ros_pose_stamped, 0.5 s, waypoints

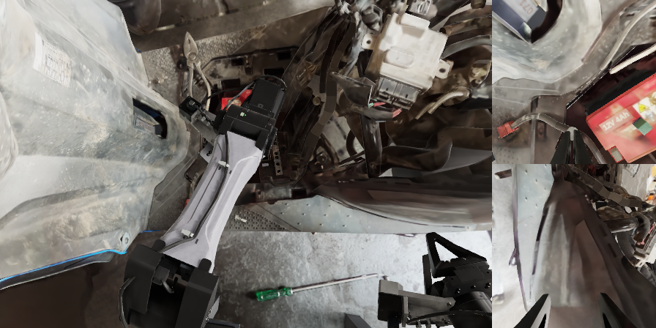R 247 -180 215, 69 23 -69, 65 22 73, 49. L 395 204 74, 9 49 -87, 85 -49 -19, 5. Camera 259 76 774, 15 8 -98, 13 -99 -6
right_pose: {position: {x: 0.2468, y: -0.1795, z: 0.2146}, orientation: {x: 0.536, y: 0.746, z: 0.319, w: 0.233}}
right_gripper: {position: 0.0489}
left_pose: {position: {x: 0.3947, y: 0.2036, z: 0.0739}, orientation: {x: -0.848, y: -0.462, z: -0.160, w: 0.202}}
left_gripper: {position: 0.0048}

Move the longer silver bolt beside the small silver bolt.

right_pose: {position: {x: 0.2467, y: -0.1794, z: 0.2147}, orientation: {x: 0.536, y: 0.746, z: 0.319, w: 0.232}}
right_gripper: {position: 0.0485}
left_pose: {position: {x: 0.2774, y: 0.0955, z: 0.0936}, orientation: {x: -0.873, y: -0.425, z: -0.230, w: 0.063}}
left_gripper: {position: 0.0000}
